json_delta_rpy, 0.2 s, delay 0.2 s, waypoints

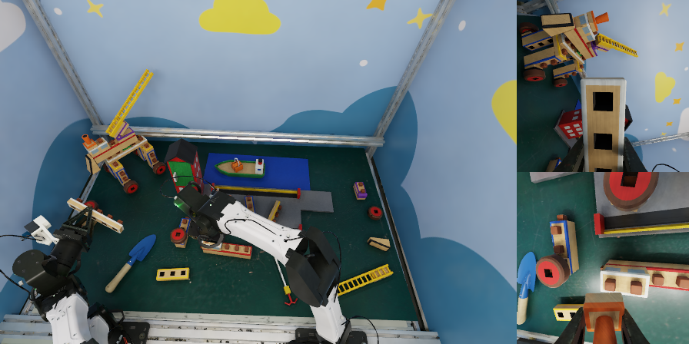R 257 67 126, 23 22 -95, -7 -97 -24, 30. L 258 377 220, 99 -13 4, -7 -26 96, 31. Camera -115 -76 901, 62 -1 -78, 3 -100 3

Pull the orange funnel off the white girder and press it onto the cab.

{"right": {"position": {"x": -1.0, "y": -6.2, "z": -14.9}, "rotation": {"roll": -2.3, "pitch": 0.2, "yaw": -0.4}, "grip": 0.00}, "left": {"position": {"x": -0.4, "y": -1.1, "z": -2.6}, "rotation": {"roll": -1.1, "pitch": 0.5, "yaw": -0.4}, "grip": 0.00}}
